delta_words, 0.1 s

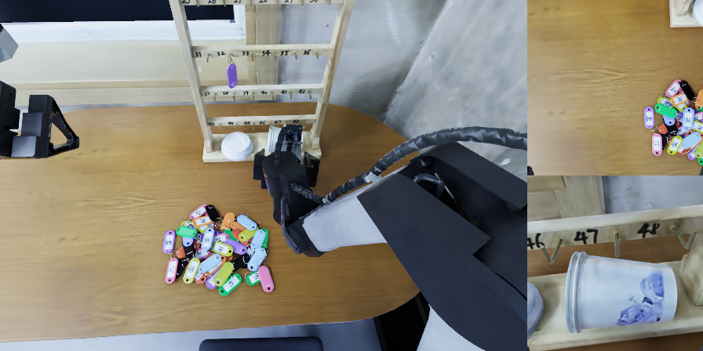R 53 474 380, 2 32 95, 100 6 -4, 93. L -274 238 209, 0 89 46, 100 0 2, 93. Camera 548, 1 83 56, 100 -1 0

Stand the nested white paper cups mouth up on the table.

R right 1 down 9 away 21 tipleft 1
